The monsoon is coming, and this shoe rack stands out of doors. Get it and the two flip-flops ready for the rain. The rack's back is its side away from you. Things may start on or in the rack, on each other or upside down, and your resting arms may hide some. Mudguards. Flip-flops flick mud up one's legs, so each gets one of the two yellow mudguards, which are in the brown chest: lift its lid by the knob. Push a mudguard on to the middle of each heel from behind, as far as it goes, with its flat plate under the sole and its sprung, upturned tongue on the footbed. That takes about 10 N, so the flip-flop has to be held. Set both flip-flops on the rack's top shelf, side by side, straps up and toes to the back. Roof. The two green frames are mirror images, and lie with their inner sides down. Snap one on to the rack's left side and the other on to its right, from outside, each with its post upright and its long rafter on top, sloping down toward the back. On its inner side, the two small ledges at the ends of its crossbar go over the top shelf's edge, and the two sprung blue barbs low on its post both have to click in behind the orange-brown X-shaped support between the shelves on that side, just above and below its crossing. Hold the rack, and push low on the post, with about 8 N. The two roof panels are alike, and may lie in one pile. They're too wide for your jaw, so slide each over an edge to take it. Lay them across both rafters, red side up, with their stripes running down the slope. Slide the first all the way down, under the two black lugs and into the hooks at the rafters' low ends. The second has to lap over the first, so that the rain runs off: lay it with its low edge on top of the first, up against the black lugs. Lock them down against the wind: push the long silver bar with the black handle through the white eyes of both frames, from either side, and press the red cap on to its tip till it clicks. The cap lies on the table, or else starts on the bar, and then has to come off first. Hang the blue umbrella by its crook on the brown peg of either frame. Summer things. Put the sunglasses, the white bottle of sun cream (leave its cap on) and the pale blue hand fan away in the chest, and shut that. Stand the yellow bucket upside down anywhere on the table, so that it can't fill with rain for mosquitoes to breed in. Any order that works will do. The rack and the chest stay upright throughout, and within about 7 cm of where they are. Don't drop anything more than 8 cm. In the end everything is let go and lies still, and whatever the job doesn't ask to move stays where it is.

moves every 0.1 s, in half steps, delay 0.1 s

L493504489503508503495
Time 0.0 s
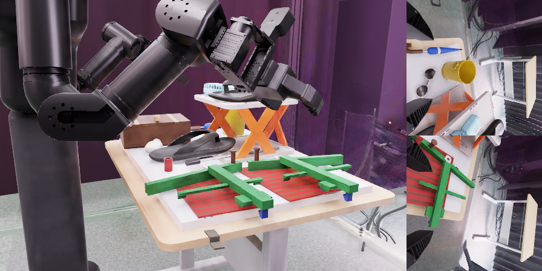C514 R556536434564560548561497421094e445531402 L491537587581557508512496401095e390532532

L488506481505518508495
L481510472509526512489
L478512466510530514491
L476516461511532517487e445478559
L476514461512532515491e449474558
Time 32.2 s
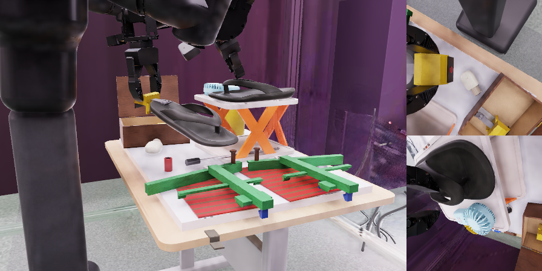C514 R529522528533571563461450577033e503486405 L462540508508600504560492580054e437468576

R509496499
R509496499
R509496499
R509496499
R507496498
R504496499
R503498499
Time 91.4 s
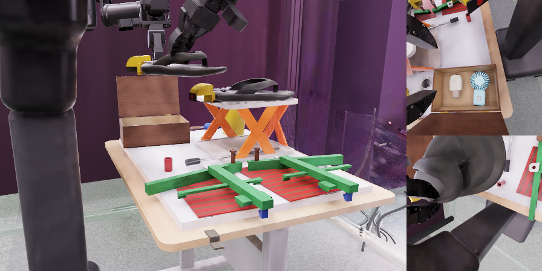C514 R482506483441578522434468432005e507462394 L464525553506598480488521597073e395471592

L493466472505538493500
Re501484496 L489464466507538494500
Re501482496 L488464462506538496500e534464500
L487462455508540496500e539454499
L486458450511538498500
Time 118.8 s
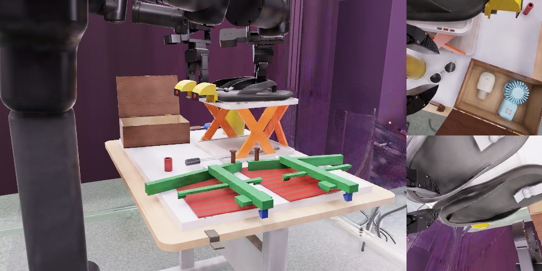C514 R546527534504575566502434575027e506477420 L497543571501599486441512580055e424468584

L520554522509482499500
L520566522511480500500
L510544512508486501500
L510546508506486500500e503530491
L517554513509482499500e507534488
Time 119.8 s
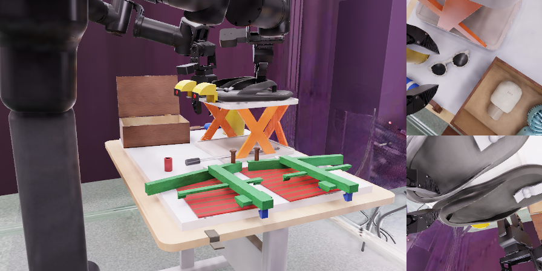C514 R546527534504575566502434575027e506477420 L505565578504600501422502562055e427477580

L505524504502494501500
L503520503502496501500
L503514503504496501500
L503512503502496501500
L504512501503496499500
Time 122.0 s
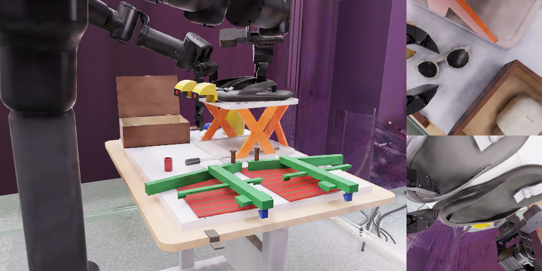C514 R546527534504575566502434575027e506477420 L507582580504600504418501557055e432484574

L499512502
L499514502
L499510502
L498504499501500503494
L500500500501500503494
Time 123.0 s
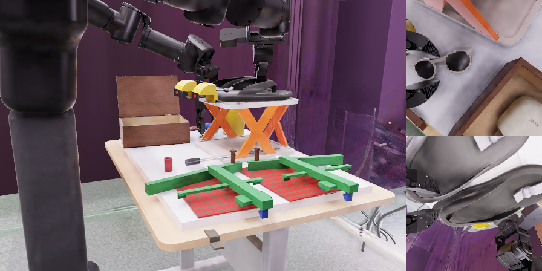C514 R546527534504575566502434575027e506477420 L507584580503600505418500557040e434485572

L501502498498500499488
L501502498500500500488
L501502498500500500494
L501502498500500500494
L501502498500500500494
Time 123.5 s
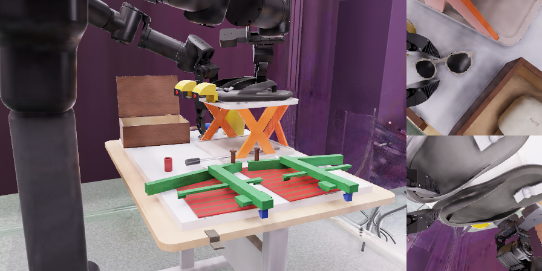C514 R546527534504575566502434575027e506477419 L507584580503600504418500557039e434484573

L501502498500500500504
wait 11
R500482483 L499474497
R500462466 L499446497
R500456466 L499426496497502501500
R496458475 L496424488495504502500
R495466479 L496434488494504504500
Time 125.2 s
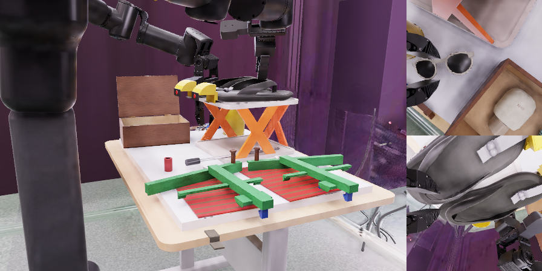C514 R546521527504575566502434575027e507476413 L505572579500600503419499558038e430481577

R498480489 L481440487495510502500
R498492499 L466442481496516501500
R497496501 L462444482496518501500
L454462479497522497500
L441476481499528491500
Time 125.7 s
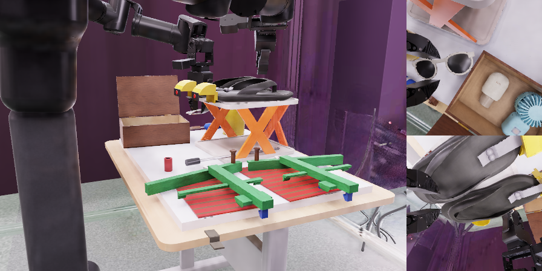C514 R546519525505575566502434575027e507475410 L496559575499600499428500569038e421476583

L448488485498522493500
L451498478499520497500e454506515
L442504472498524499500e455510513
L438506471498526499500
L442508472499524502500
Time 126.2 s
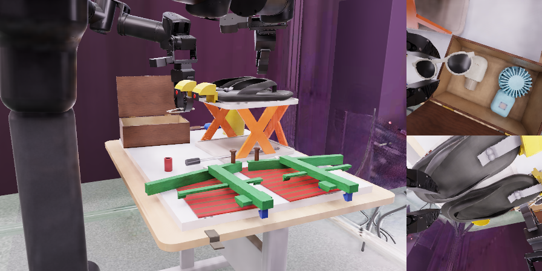C514 R546518525504575566502434575027e507475410 L481559569502600498445503583038e409475588

L440512467499522504500
L436518466498524506500
L458512480499514504500
L469516485499510502500
L468522484499512502500
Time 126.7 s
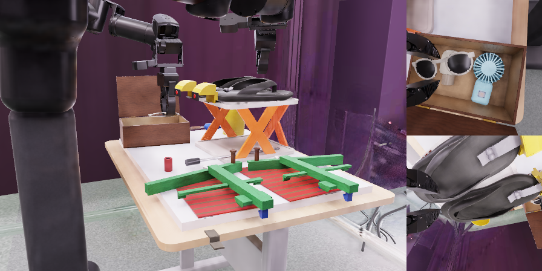C514 R546518525504575566502434575027e507475410 L469563563499600497459502591038e402475590

L464524481499514504500
L471518485499510504500
L482510491
L492514497
L497518501
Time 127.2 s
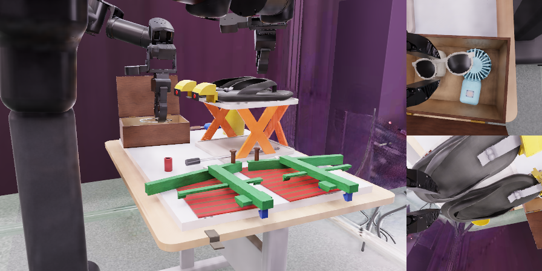C514 R546518525504575566502434575027e507475410 L464567560497600497466502594038e401477590

L497518501
L498514499
L501512498
L500512500
L500512500
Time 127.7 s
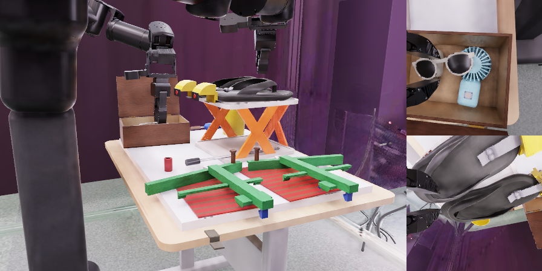C514 R546518525504575566502434575027e507475410 L463571560497600496466502594038e401478589

L498512499
L500506500502502501514
L500502500502502501510
L500500500500500500507
hold
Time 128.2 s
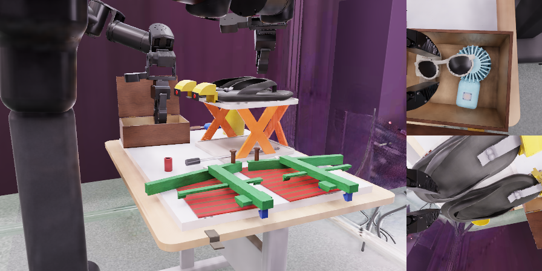C514 R546518525504575566502434575027e507474409 L463573560496600497466502594047e401478589

hold
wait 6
R489498479503490497507 L502472501
R479498458508480496507 L500444500
R479500441510478495513 L502428505499498497500
R474500437513476494510 L500426506498494499500
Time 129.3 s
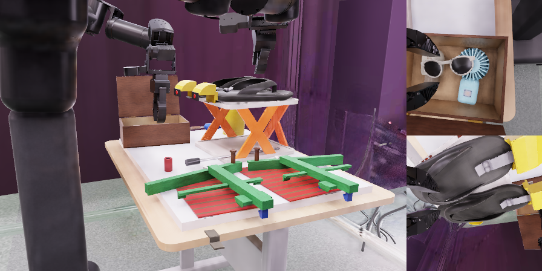C514 R542517518498571570491430571035e507474404 L462564560496600496465503594047e399475590

R478500449510480495507 L499442508498494499500
R479502452508482496500 L497446514494488500500
R474500448510478495500 L489438519491480501500
R476502442508480495500 L490436526491478501500
R474510442505482493500 L490440522491480501500
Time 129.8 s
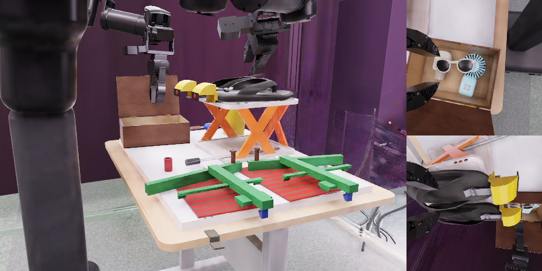C514 R535517505486565575474425560041e505474393 L460548563495599488452508587047e392469592

R466516441502482490500 L489440524491478501500
R463520439502484490500 L489440524491478501500
R475512463502490494500 L494462517496486501500
R474520465496492492500e485512471 L496466518495486502500
R465528457493492489500 L491456518490482505500
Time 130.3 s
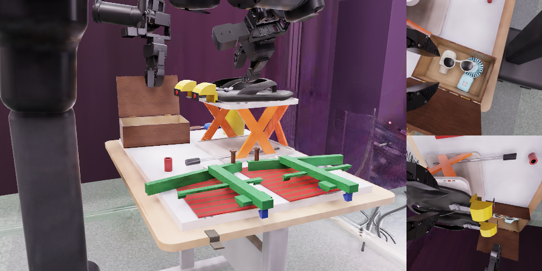C514 R527520492482566573460427556041e501474383 L457535567496598480438513578047e385465593

R460536447491492488500 L491452524490478503500
R472524466495494492500 L494468517494486500500
R470526470493498489500 L495474515493486502500
R464536464488500485500 L492470516490482505500
R457546454486498486500 L492466523489480507500
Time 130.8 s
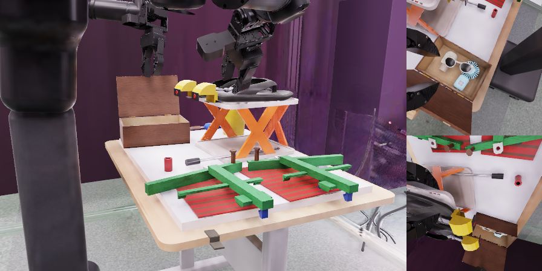C514 R519528481488573567451437560041e495475373 L455526572497595470426518565047e380463592

R470530472491498490500 L494478517492486504500
R470534472489500490500 L496486516492486504500
R466544466486502486500 L494484517489484507500
R455552460484502486500 L492484521488480509500
R467536475489500490500 L495490515492486505500
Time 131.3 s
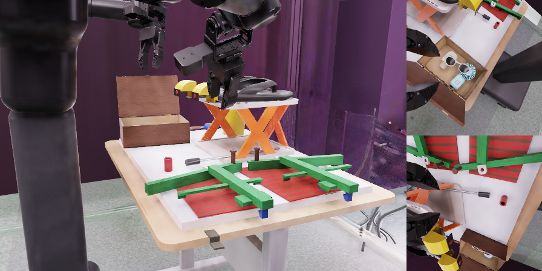C514 R511538473498581558444451567041e489474364 L454521576497592460416519551047e378462592

R465536474489500490500 L495498515492488505500
R466544466484504486500 L495500515488486509500
R453552459482504485500 L493502519488482510500
R467534475490502492500 L496504511492488505500
R463536474490500492500 L494506511491488507500
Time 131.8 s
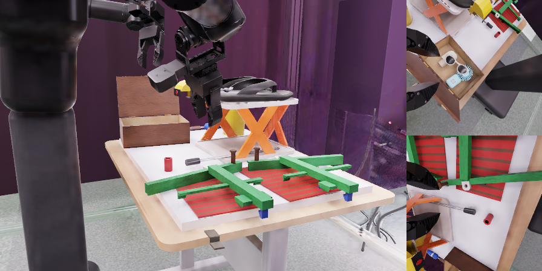C514 R503548465509587548441466573041e484474359 L453520580498588452410519538047e377462592

R468544465485504484500 L495506515486484508500
R451552461481502487500 L493508519486482510500
R462534475490500492500 L494508511491490507500
R464534476490502492500 L494508511491490507500
R464544465484504486500 L495506513486484508500
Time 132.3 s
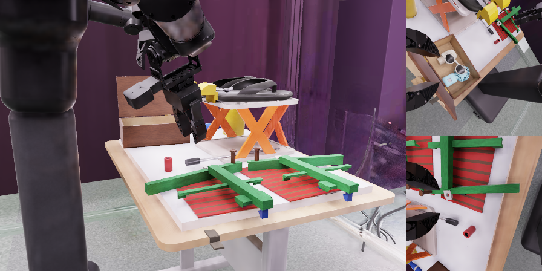C514 R497557457523590537440484578041e481476356 L452521583499582443404516525047e377463592

R448552462483502487500 L493508519486480510500
R461534477489502494500 L493508512492488505500
R464534476489502494500 L492508516489484507500
R469536474490502488500 L491508520484478509500
R461536477489500494500e481530499 L488510521488482509500
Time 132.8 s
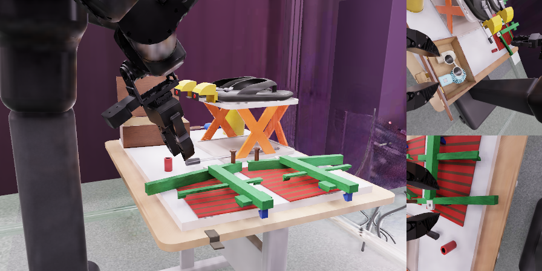C514 R489567449535590525441501581041e478480356 L450522587505574433401512506047e377464592

R478518490e487520500 L487510523486480508500
R494504498 L489510526482474508500
L487512519489482507500
L490510516490484505500
L494506517488482504500
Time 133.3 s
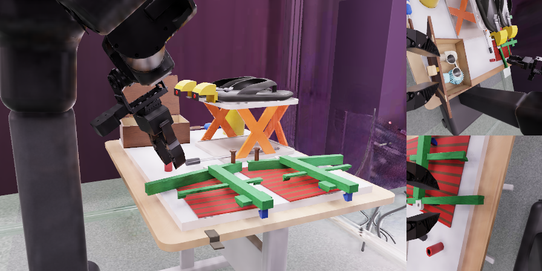C514 R486569448535591523441503580041e476483356 L449523592514566426401507488047e376465592

L489508517489484507500
L491506512492488505500
L493506506497494503500
L495504507497492503500
L497504509493490502500
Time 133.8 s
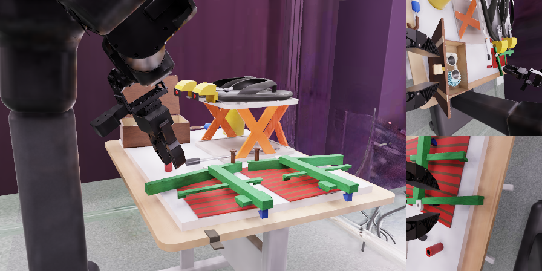C514 R486569448535591523441503580041e476483356 L447524595520562424403503477047e375465591

L493506512492490504500
L492508510494490504500
L497504503497496503500
L496502501
hold
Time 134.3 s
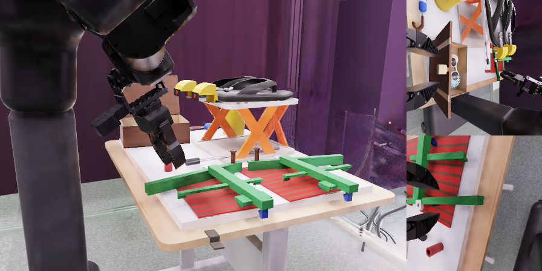C514 R486569448535591523441503580041e476484356 L446525597524559423404500471047e374466591

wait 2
R505516504 L507514481
R510528508 L510526467
R507522505 L503522474
R505520504 L501518479
R507524505 L504520478
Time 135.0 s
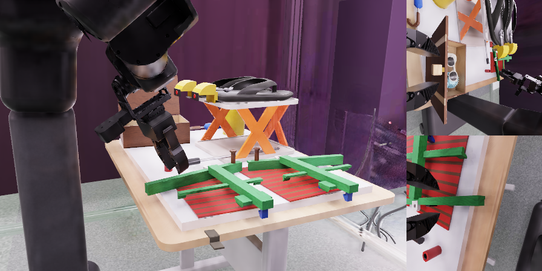C514 R489573449535591523441503581041e477486357 L448529592524559423404500471047e374466591

R505524504 L503520475
R503518503 L502514482
R501516504 L499508491500500500468
R501514503 L499504497500498500468
R501514503 L498502499500500500476
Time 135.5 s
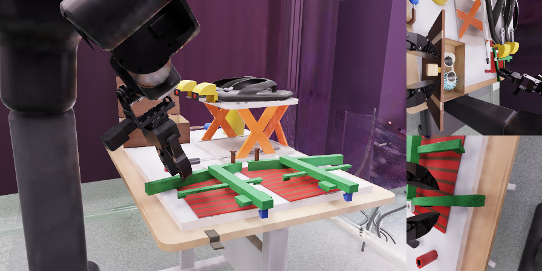C514 R490578450535591523441503581041e477488359 L449532589524559423405500470024e373466591

R501514503 L498502499500500500491
R501514503 L498502499500500500494
R501512503 L498502499500500500494
R499508502 L498502499500500500494
R497504501500500500460 L498502499500500500504
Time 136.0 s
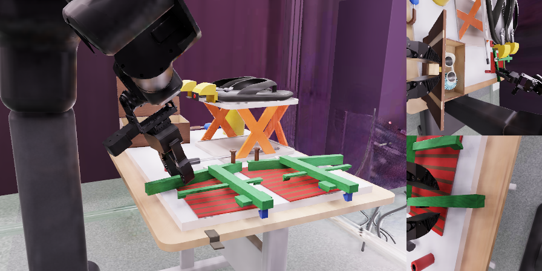C514 R491580451535591523441503581041e477490360 L449532589524559423405500470022e373466591

R496504501500500500460
R496502501502500501468
R497502501500500500484
R498502499500500500484
R497502501500500500484
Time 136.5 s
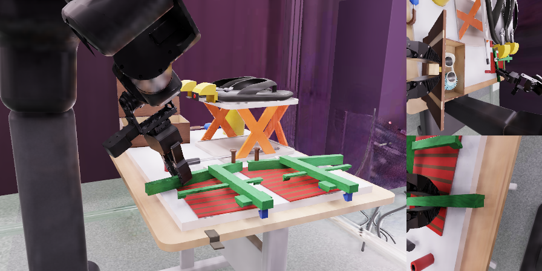C514 R491581451536590523441503581017e477490360 L449532589525559423405501470022e372465591

hold
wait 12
L508494473508500503500
L515488446515500505500
L522488427519504507500
L525490426519504505500
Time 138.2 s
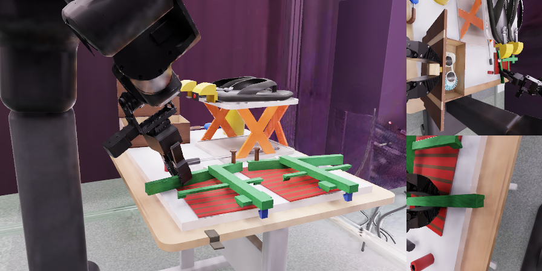C514 R491581451536590523441503581017e477490360 L451531581522567429405499469022e367462590

L519492441515502501500
L519498443515502501500
L523504436518502504500
L521502442516504504500
L520508446516502502500
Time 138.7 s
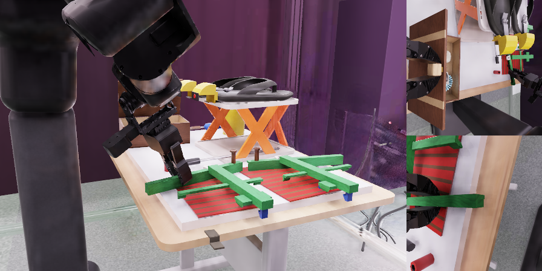C514 R491581451536590523441503581017e477490360 L455534566518579441405499469022e364460589

L523518438516502502500
L520516446514504503500
L518522451514504503500
L520532446516502504500
L517528453514502503500
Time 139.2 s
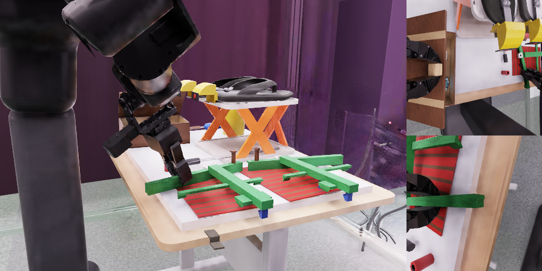C514 R491581451536590523441503581017e477490360 L459543554514588454405499469022e369462590

L515534459514502503500
L515542459516502504500
L514538462514502503500
L510532472510502502500
L509528476508502501500
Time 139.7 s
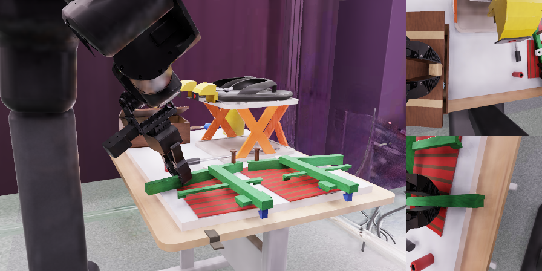C514 R491581451536590523441503581017e477490360 L462554547510594467405500469022e379467592

L508524479508502501500
L506518483506502502500
L505506487e510518497
L504506489500502500500e505516498
L504508489503502499500
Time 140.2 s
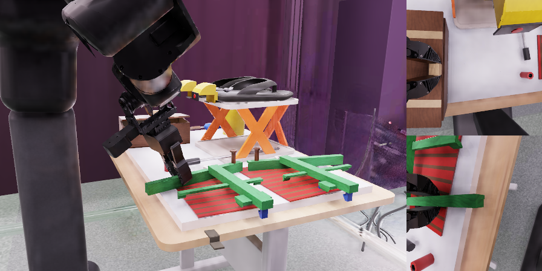C514 R491581451536590523441503581017e477490360 L462559545508596472405500469022e384471592

L506508489
L506506489502502501500
L505506491
L505506491502500501500
L505506491
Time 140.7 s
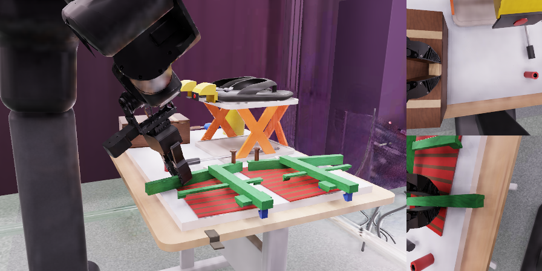C514 R491581451536590523441503581017e477490360 L462562544507597476405500470022e386473591

L505500491501502498518
L505498493499502497518
L504496495498500499515
L504494499498500499506
L506494500
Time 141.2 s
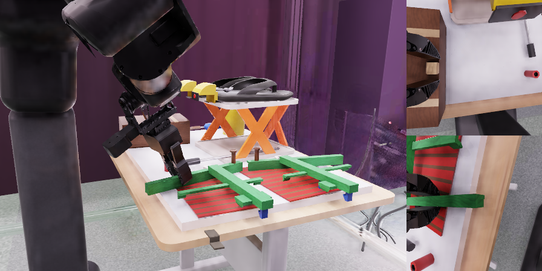C514 R491581451536590523441503581017e477490360 L462563543507597475404500471039e387474591

L508494503
L508494503
L506494500
L506494500
L506494500
L506494500
L506494500
L506494500
L506494500
L506496502
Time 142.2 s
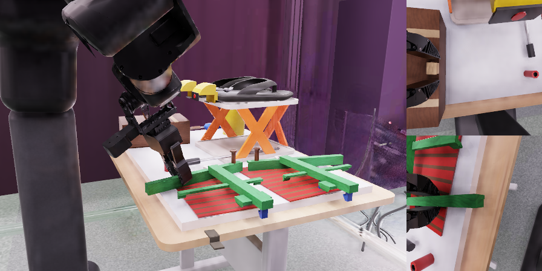C514 R491581451536590523441503581017e477490360 L462563543507597475404500471039e387474591

hold
hold
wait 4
R496472499 L498474506
R496442499 L496446511
R499420504497486501490 L504436501504512495500
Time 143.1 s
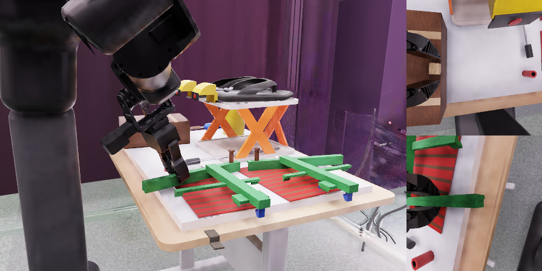C514 R489576450534591522441503581017e478488360 L462557544507597475404499471039e386472592

R495414509497474503490 L509438486506526489500
R495424509497470503490 L512450473504534489500
R490436509495466502490 L512460468504534489500
R488442510494464504490 L511464464504534489508
R487444512494464504490 L511464464504536489508
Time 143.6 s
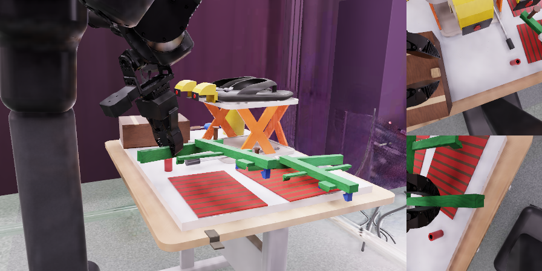C514 R483560451520595525420501560017e483480360 L465545538509597477400509498041e386469592

R490446511495464502490 L512466466504536489509
R488448510495464502490 L512466466504536489505
R488448510494464504490 L513464464505536487500
R488448510494462504490 L515464465507536488500
R490448509494464504490 L513464464507536488500
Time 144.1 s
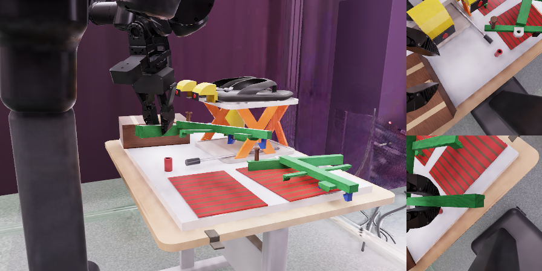C514 R477547453505597523404498529017e491478368 L468536529511597478407518532049e391468592

R488450509494464504490 L515464465505536487500e524508498
R489458507495468502490 L517466466505536487500e529510498
R491464507495474502490 L518470462504534489500
R499480504497488501490 L518472462505534487500
R508492503 L523472461505534485500
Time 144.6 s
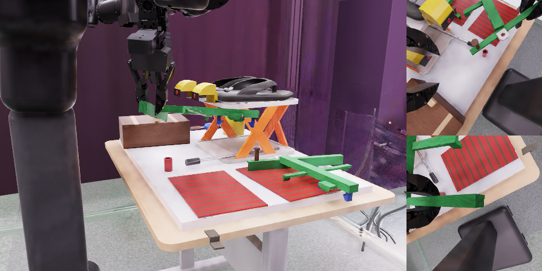C514 R473538454495598518400494505017e498475378 L472527519515596478425526561049e399469591

R504498499 L525474460505534485500
R504498501 L527476456505534485500
R504498499 L529480455505532485500
R503498499e503484497 L532484454506532483500
R502496501e503482497 L535488451507532481500
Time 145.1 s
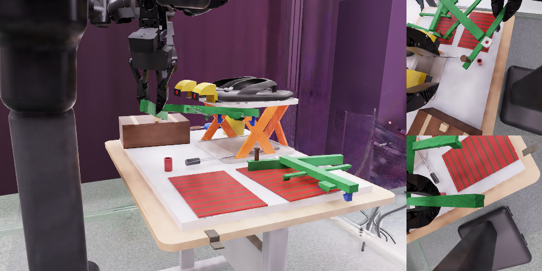C514 R473538454495598518400494505017e499474378 L479521508522595477452531582049e412470588

R504496499 L536492447504532482500e556516476
R504498499 L540500444504532482500e557520472
L542504443505528481500
R503498499 L525504462502518488500
R502498501 L524510464502516488500
